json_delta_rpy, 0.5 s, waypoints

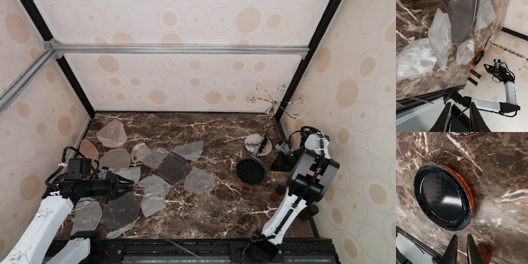R 326 -429 83, 5 49 -87, -8 -87 -49, 10. L 200 181 173, 32 -77 -56, 54 -34 77, 25. Camera -114 -64 893, 63 -2 -78, 0 -100 2

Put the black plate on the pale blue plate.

{"right": {"grip": 0.09}, "left": {"position": {"x": -2.0, "y": 0.1, "z": -0.5}, "rotation": {"roll": 0.1, "pitch": 0.9, "yaw": 0.0}, "grip": 0.26}}
